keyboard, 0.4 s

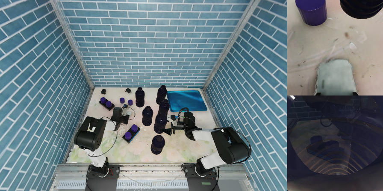R 140 751 372, -98 17 13, 13 1 99, 74. L -125 860 505, 31 67 68, 92 -3 -38, 34. Camera 882, 1 76 65, 100 -2 0

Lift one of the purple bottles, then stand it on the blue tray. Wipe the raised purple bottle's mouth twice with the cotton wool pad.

R> x40 L> f2 z35
